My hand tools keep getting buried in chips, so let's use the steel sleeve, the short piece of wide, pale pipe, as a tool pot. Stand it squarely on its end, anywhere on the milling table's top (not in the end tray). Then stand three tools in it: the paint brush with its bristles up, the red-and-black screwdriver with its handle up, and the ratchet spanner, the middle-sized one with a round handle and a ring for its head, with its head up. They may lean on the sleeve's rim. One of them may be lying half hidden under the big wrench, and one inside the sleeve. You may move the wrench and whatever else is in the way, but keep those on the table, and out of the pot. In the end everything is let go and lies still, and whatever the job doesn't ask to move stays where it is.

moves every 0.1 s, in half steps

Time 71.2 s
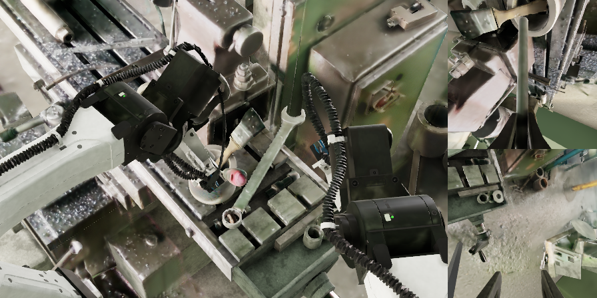C554 R550659338532581549580449532043 L480668387500572569422543454012

L498490504
hold
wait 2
L506520499
L508542501
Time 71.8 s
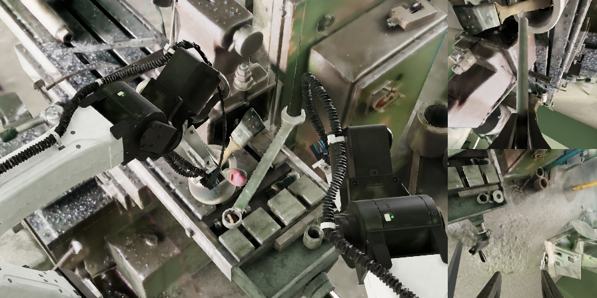C554 R550659338532581549580449532043 L480667388500572570423544455012

L510564501
L508584497
L509586493496502502490
L513582494498504500490
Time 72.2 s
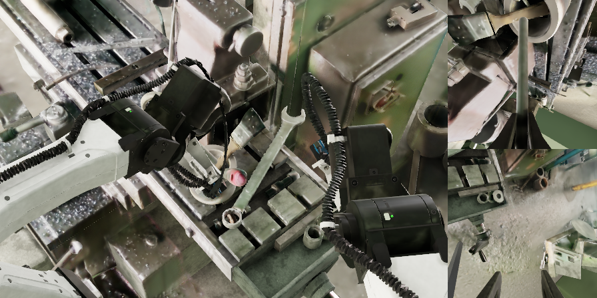C554 R550659339532581549580449532043 L481675388501571571423545456012

L517580494
L517576494500504500490
L515562494
L511560495
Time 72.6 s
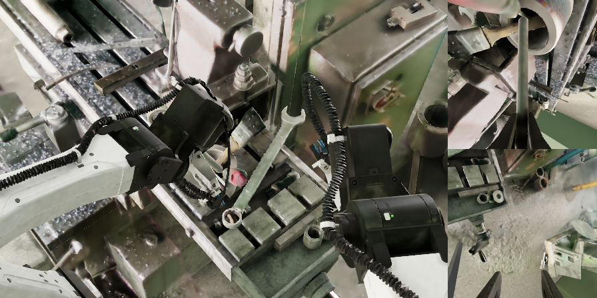C554 R550659339532581549580449532043 L483680388502569573423547458012

L509564493494500503490
L511570491492500503490
L511568487490500503490
L512564485490502501490
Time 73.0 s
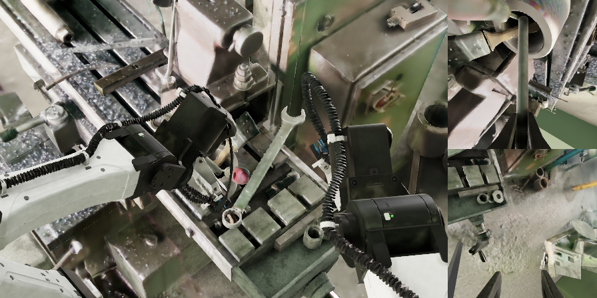C554 R550659339532581549580449532043 L483684388500568573422546458012

L510562485490502499490
L510558485492502497490
L506558483492502497490
L506556483490502499490
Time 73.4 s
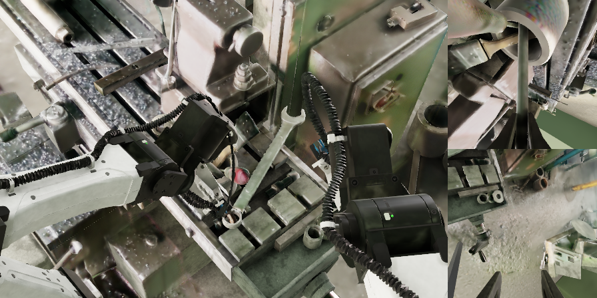C554 R550659339532581549580449532043 L483687388501567574422547458012

L506552483490502499490
L504546483490502501490
L502546484490500501490
L502546484488500501490
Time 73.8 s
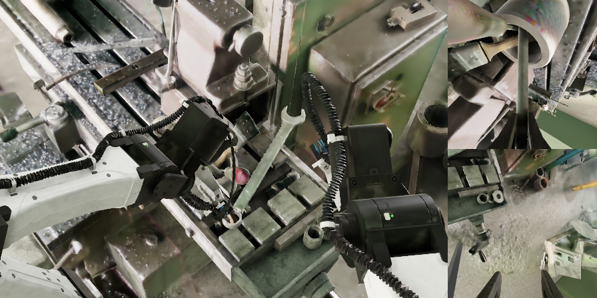C554 R550659339532581549580449532043 L484687388502567574422548459012

L502544484488500501490
L500538486490502501490
L499526488492502501490
L499512494
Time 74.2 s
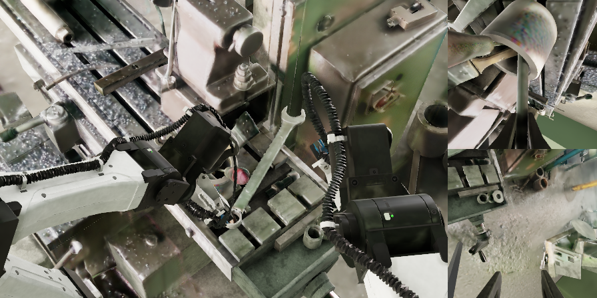C554 R550659339532581549580449532043 L484692386502570571422545457012

L502504498
hold
hold
hold
hold
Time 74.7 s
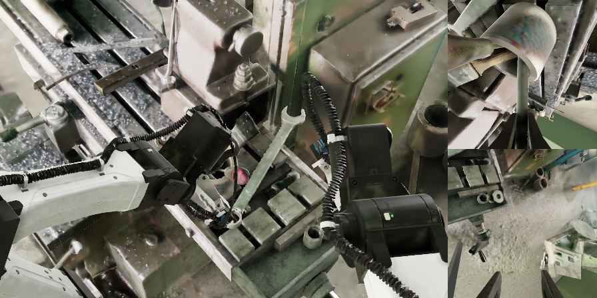C554 R550659339532581549580449532043 L484693386502571571422545457012

L500498500500500502535
L500498500500500502535
L498500498500500502524
L496502498
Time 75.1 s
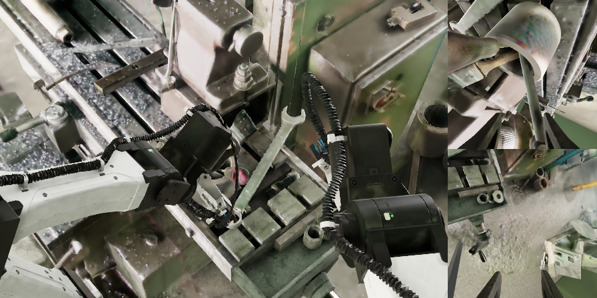C554 R550659339532581549580449532043 L485692386503570571423547457046

L494504497
L494504497
L492492487
L491482477
L489462459
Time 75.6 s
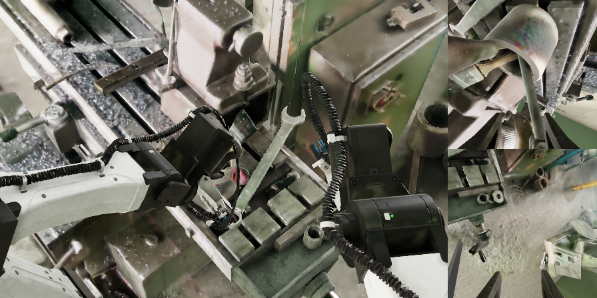C554 R550659339532581549580449532043 L485691385503570571422546458046

L486440447
L483430438
L474432432496494504500
L467450437493494507500
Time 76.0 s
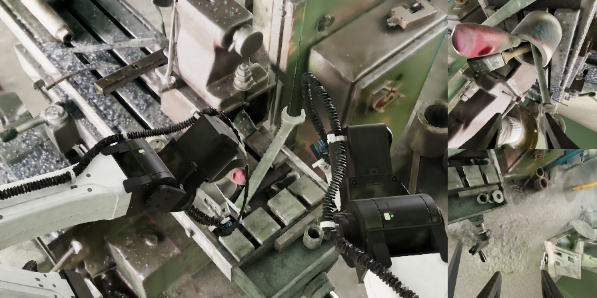C554 R550659339532581549580449532043 L487679376507568573423550461046

L462464448493492509500
L462484466493492511500
L467496477493494511500
L472502487495494509500
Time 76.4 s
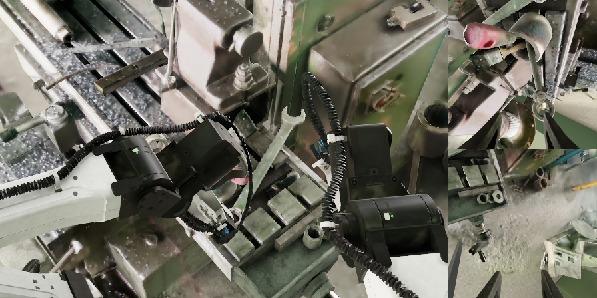C554 R550659339532581549580449532043 L485676372504570572422547459046

L479500490497496506500
L483496494
L485496494
L489496495
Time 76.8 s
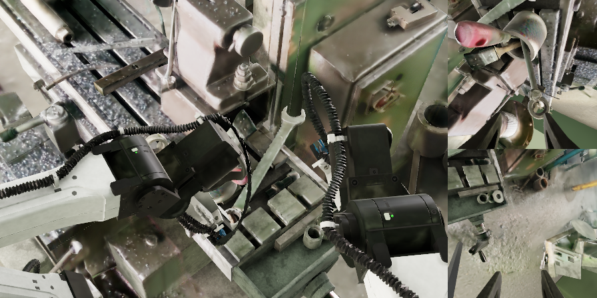C554 R550659339532581549580449532043 L483676371502570571422545457046

L492496497
L496498498
hold
hold
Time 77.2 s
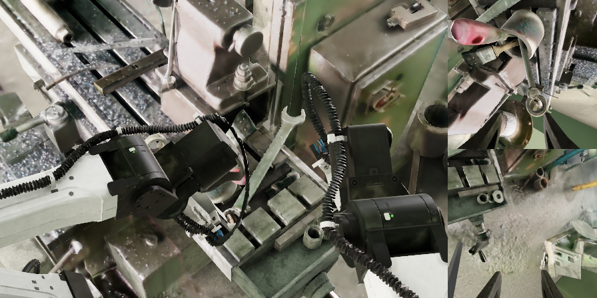C554 R550659339532581549580449532043 L483676371501571571422545457046

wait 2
R491514527506498515500
R482526552511496529500
R466546592522494552500
R449558622528488567500
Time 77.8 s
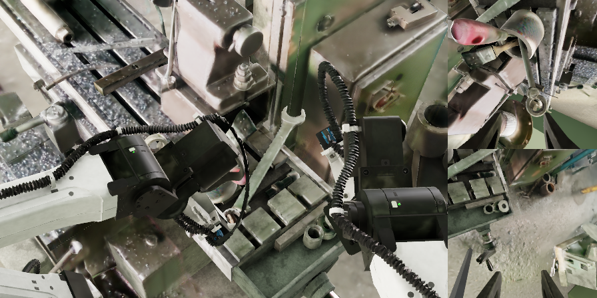C554 R549663346520583552586460530043 L483676371501571571422545457046

R433568636531486579500
R420566646532484587500
R407556643530482591500
R401546642529482593500
